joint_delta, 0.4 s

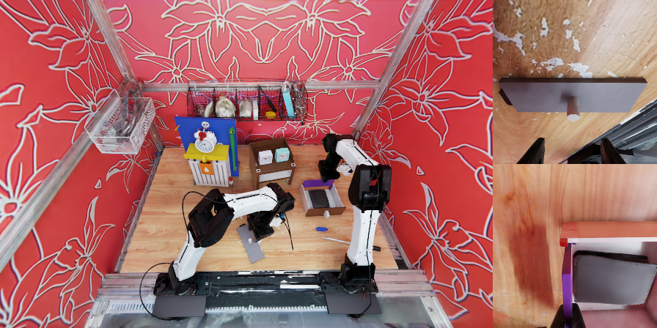R joints 0 125 109 -75 0 86, 417 -309 88, -3 -1 -100, -100 -5 3, 5. L joints -60 119 93 -83 -2 7, 163 38 74, -14 31 -94, -92 -40 0, 46. Camera -153 63 862, 66 0 -75, -1 -100 -1

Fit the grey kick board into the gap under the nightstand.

R501478450551505501495 L500500500500500500501
